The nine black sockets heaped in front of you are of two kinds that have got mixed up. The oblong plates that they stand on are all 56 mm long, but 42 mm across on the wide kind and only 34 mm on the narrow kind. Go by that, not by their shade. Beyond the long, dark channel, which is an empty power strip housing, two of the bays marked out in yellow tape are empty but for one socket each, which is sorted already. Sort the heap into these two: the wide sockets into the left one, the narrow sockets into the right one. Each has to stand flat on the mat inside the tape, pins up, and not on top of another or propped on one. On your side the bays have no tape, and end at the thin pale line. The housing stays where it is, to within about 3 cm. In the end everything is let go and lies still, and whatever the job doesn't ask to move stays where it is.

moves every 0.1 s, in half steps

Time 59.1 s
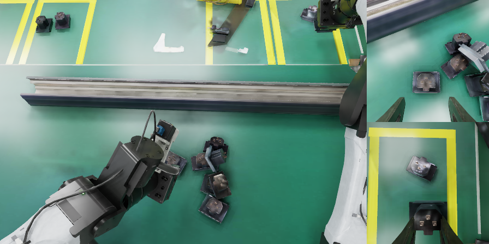C563 R586656404504587550600498496032 L482654309533577555586499450057

R487494509505496506490 L489516495
R487494507503496506490 L489516495
R487494507503496506490 L491512495
R487494507505496506490 L494506497
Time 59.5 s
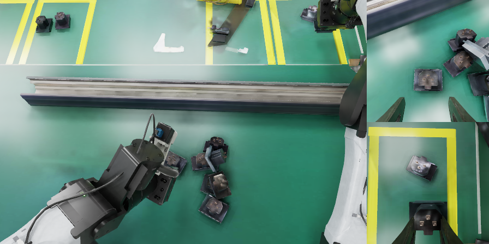C563 R586656404504587549600498496032 L480656309531577555587500451057

R487492511505496506490
R487492509505496506490
R487492509505496506490
R487492509505496506490
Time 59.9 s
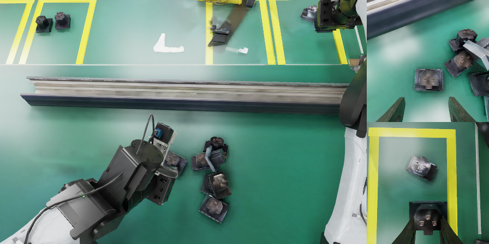C563 R586656404504587549600498496032 L480656309531577556587500452057

R487492509505496506490
R487492509505496506490
R487492509505496506490
R489492509505496506490
